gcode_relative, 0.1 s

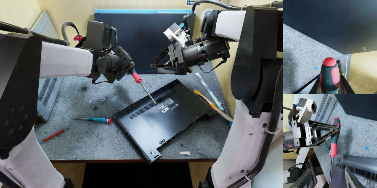R 364 -71 167, 11 86 -49, 44 -49 -75, 55. L 418 22 121, 63 -46 -63, 27 -63 73, 30. Camera -91 -4 574, 65 -2 -76, -2 -100 1

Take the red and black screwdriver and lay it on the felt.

T1 G91 G1 X-4.9 Y-9.2 Z1.5 A0.3 B-0.5 C-0.1 S55.2
T2 G91 G1 X-2.9 Y10.7 Z-3.3 A1.4 B2.9 C3.1 S0.0
